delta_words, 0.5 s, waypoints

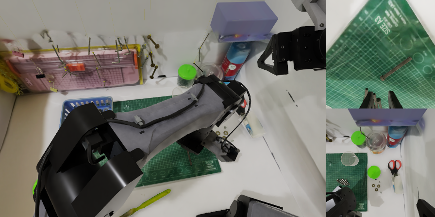R 262 248 276, -9 84 54, 99 0 16, 92. L 112 510 191, 0 100 1, -53 1 -85, 21. Camera 558, 5 85 52, 100 -6 0

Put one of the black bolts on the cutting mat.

R open 1 L left 12 up 7 away 24 ccw 40 open 1
